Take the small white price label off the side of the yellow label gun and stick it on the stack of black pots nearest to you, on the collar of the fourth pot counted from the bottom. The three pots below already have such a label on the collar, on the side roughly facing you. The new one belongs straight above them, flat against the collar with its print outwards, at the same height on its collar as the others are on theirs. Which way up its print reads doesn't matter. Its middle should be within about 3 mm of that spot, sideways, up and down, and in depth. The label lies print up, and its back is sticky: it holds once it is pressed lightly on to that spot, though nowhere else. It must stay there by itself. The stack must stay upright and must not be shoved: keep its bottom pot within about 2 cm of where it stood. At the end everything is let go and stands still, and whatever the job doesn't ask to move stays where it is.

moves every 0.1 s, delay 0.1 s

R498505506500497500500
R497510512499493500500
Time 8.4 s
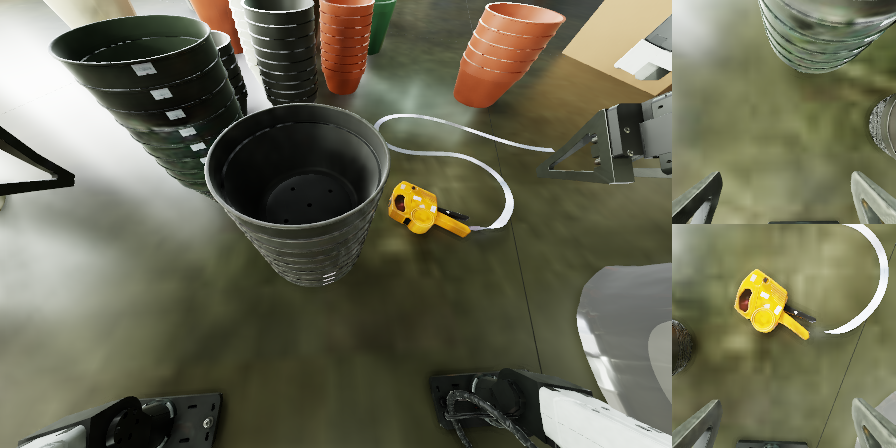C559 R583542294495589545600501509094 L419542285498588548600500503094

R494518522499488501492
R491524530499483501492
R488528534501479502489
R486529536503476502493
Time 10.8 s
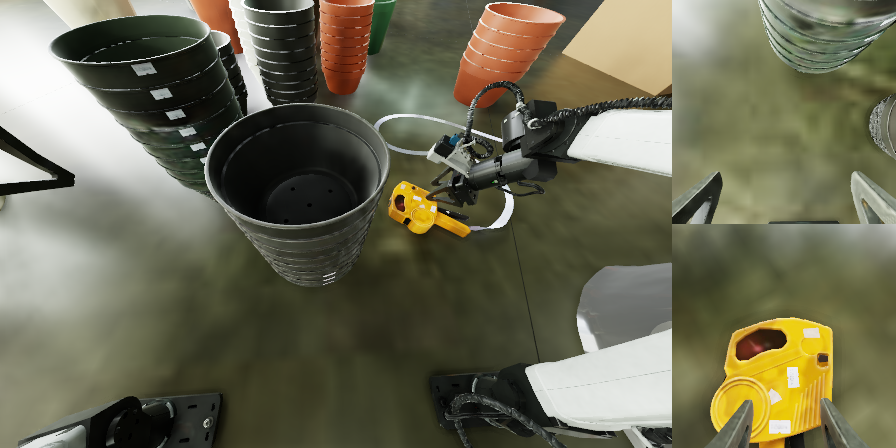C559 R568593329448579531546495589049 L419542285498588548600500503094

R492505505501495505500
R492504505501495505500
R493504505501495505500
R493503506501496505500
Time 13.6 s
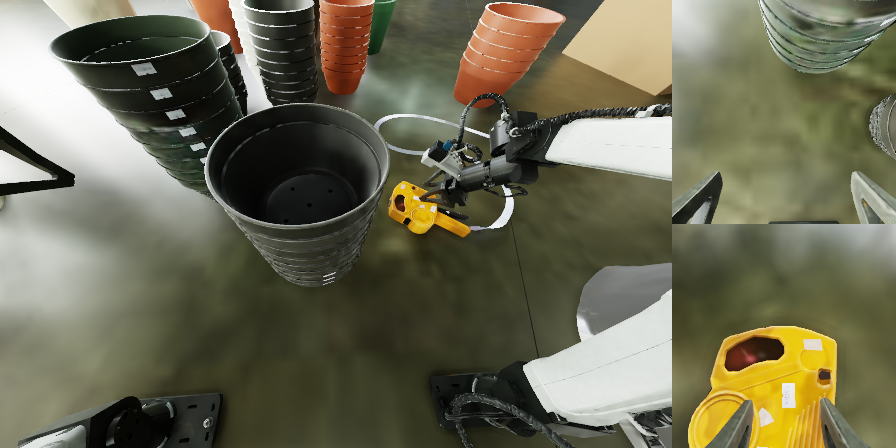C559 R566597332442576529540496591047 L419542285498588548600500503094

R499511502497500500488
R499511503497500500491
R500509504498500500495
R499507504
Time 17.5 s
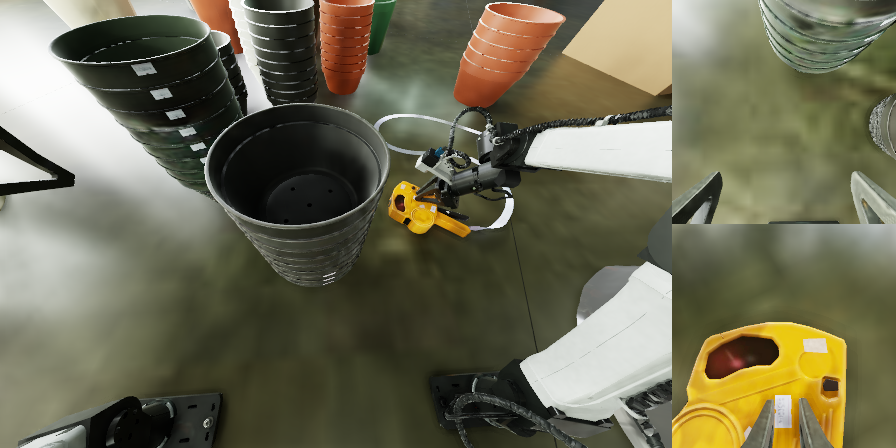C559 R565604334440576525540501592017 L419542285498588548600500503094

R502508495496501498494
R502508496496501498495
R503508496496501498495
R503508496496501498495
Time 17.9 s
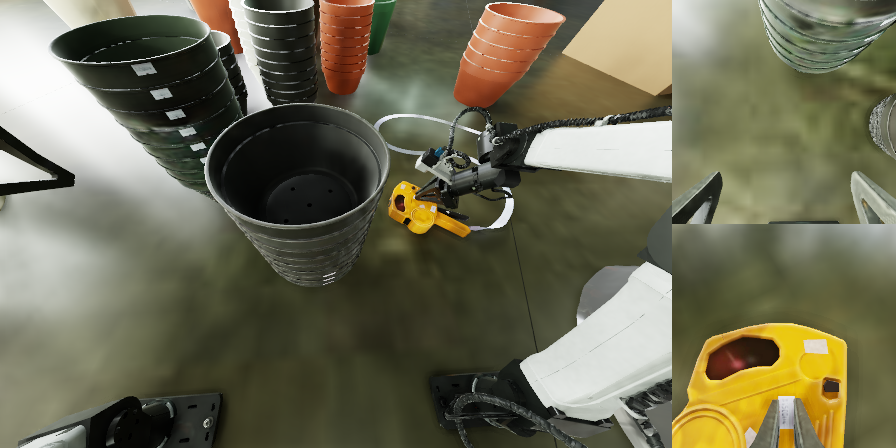C559 R565604334440576525540501592011 L419542285498588548600500503094

R503504500498501497495
R504501504500501497495
R504494510502501497507
R504488516504501497500
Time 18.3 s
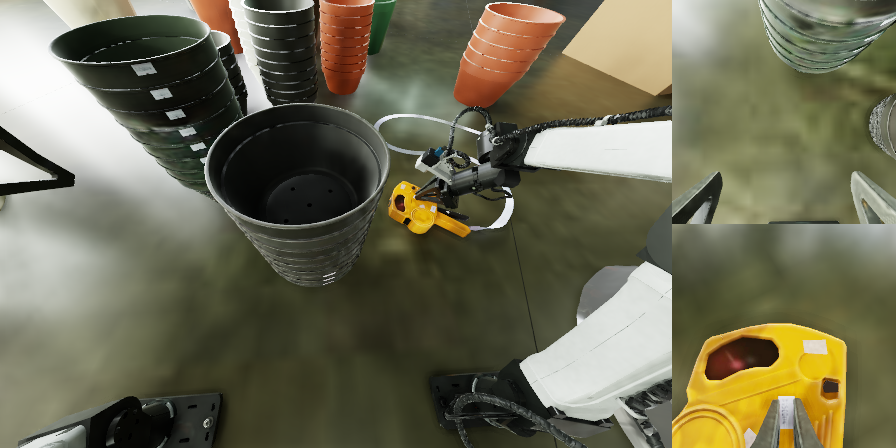C559 R565604334440576525540501592010 L419542285498588548600500503094

R502483518506500496500
R500482518506500496500
R497485513504499497500
R496487511504499497500
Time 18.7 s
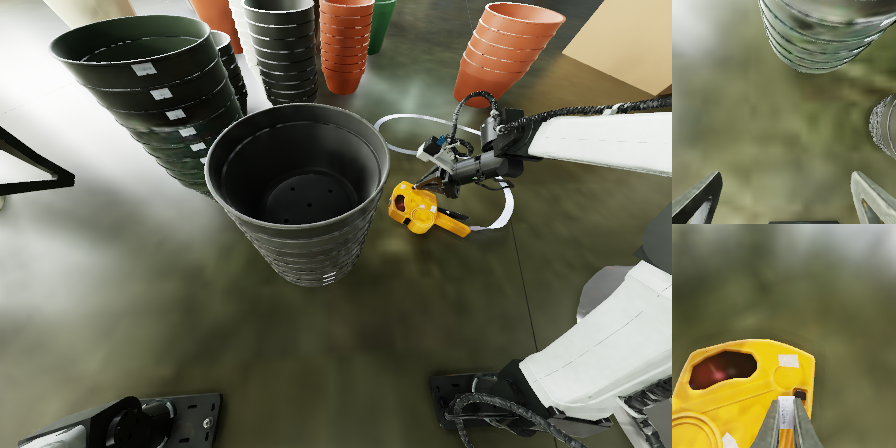C559 R564598340440574531538493592010 L419542285498588548600500503094

R497492507502500497500
R498495504501500497500
R500497503
R501496504
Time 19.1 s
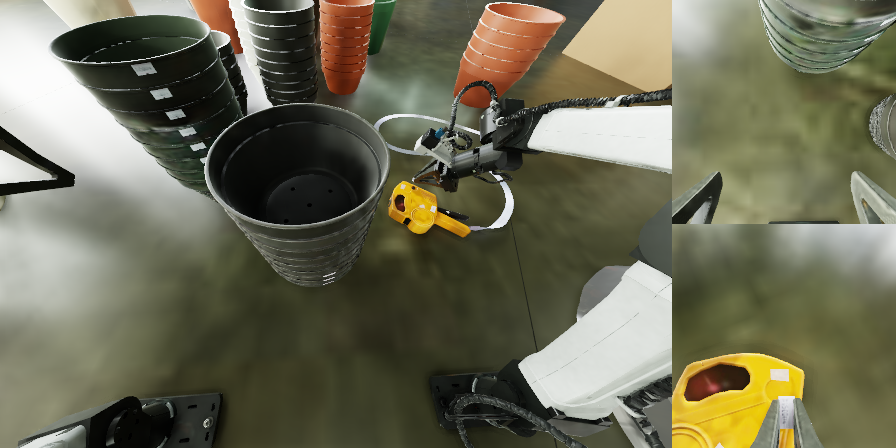C559 R562595343440573532537490592010 L419542285498588548600500503094

R502498503
R503499502
R503501501499501498500
R504501500499501498500
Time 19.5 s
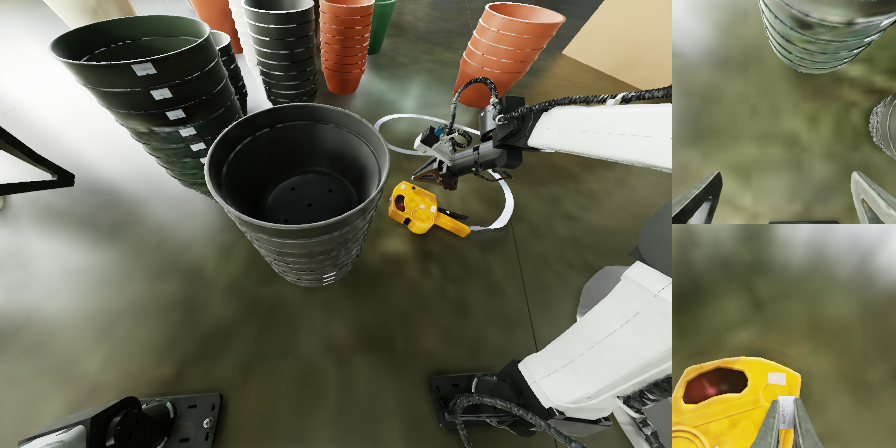C559 R562594343440573533536488593010 L419542285498588548600500503094

R504501500499501498500
R504501500499501498500
R504501500499501498500
R504501500499501498500
R504501500499501498500
R503501500
R502502499
R502502499
R501502499
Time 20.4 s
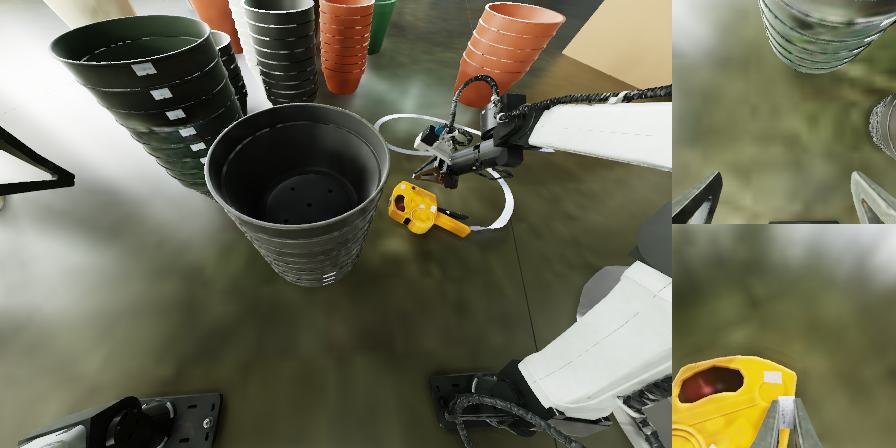C559 R562594344441573534536487592010 L419542285498588548600500503094

R501502499
R501502499
R501501498
hold
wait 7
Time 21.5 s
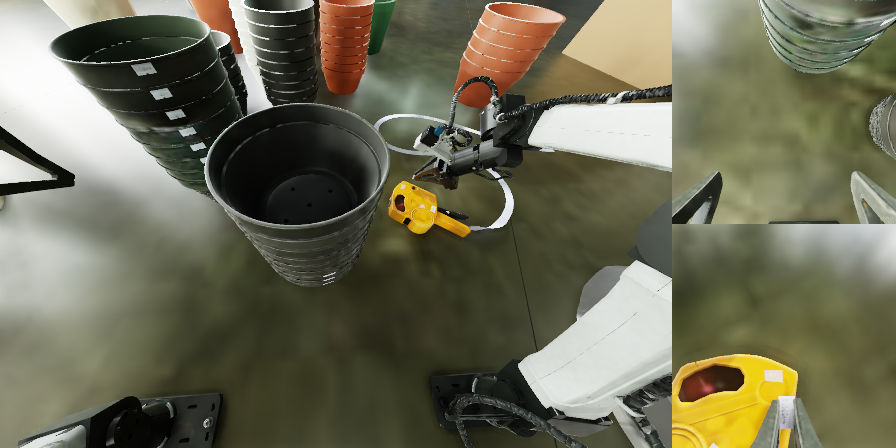C559 R563594344441574533536488592010 L419542285498588548600500503094

hold
R499493498503499499500
R497487495505497498500
R494475491511495497500
R491463486516493496500
R487449479521492495500
R485440480527491494500
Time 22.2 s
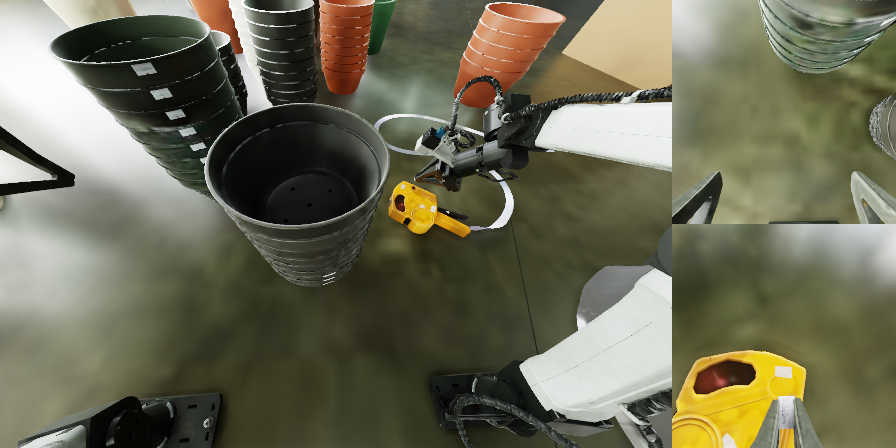C559 R562591340442574534533483593010 L419542285498588548600500503094

R484440478530491494500
R484444476530491495500
R485451472530492496500
R485454470531493496500
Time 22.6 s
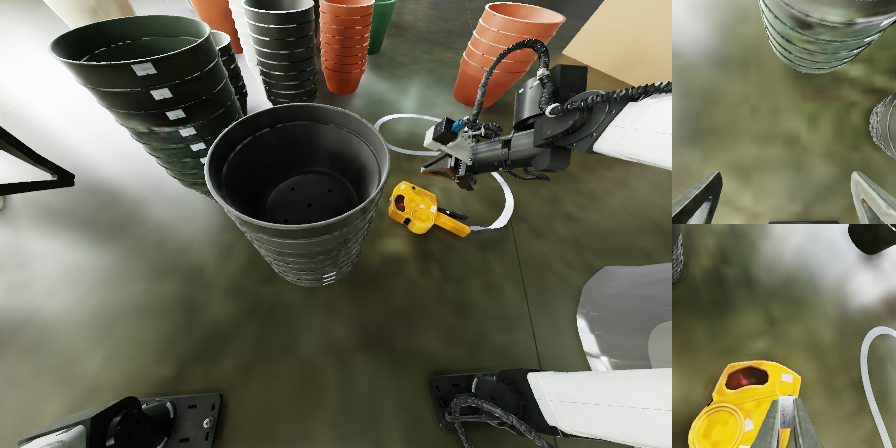C559 R558575330442568545524461589010 L419542285498588548600500503094

R484460467530494497500
R483464468530494498500
R486470476526495498500
R486477476525496499500
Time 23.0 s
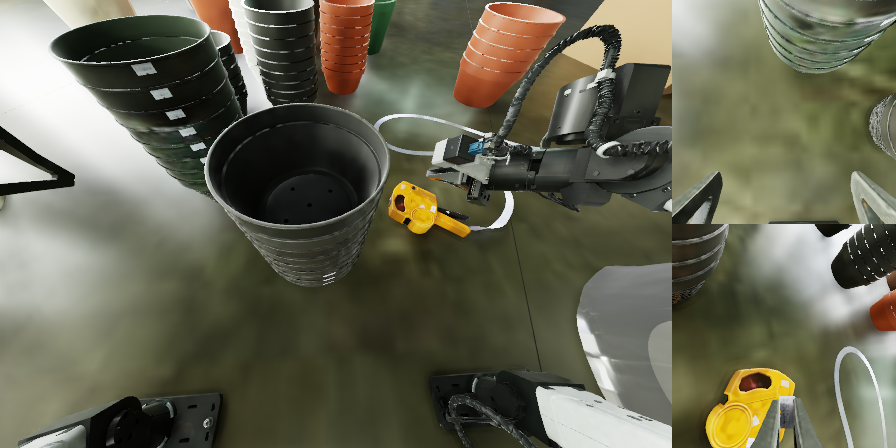C559 R554567317441558556518442579010 L419542285498588548600500503094

R485481473526495499500
R485484473524496499500
R484484472525495499500
R483485473526495499500
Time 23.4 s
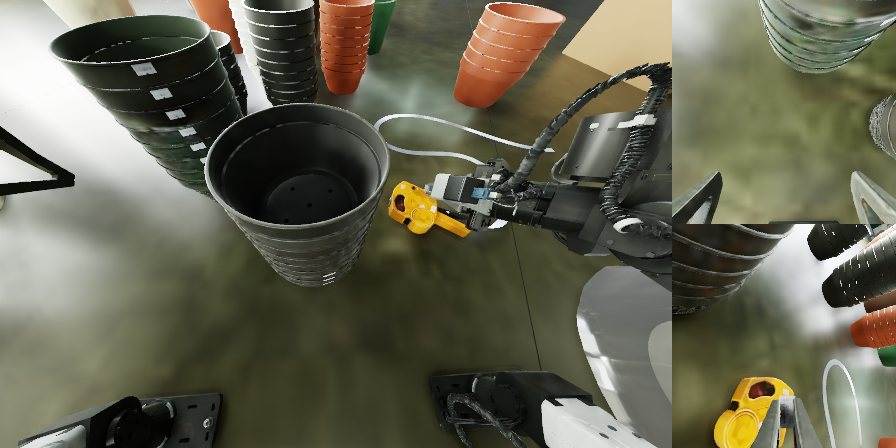C559 R549565306438549562513429569010 L419542285498588548600500503094

R484490472525496499500
R483492472525496500500
R482492473526496500500
R483493475524496501500
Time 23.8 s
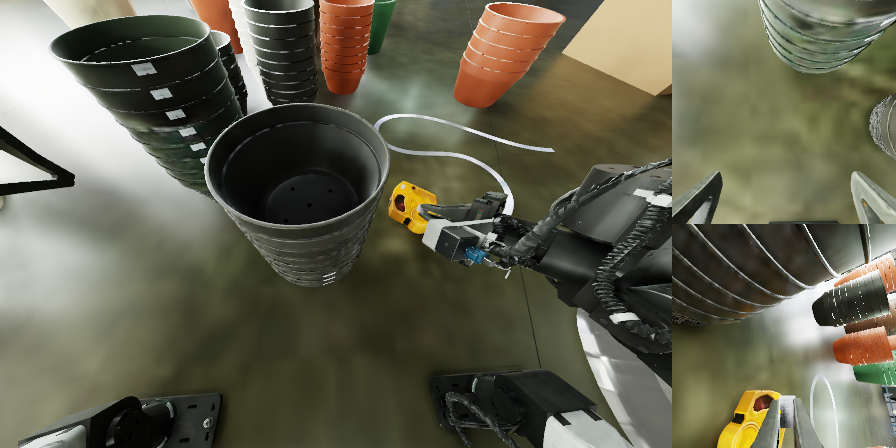C559 R543567295434539565508418557010 L419542285498588548600500503094

R482494475525496502500
R482494475526495503500
R484494478524496503500
R483491479524496505500
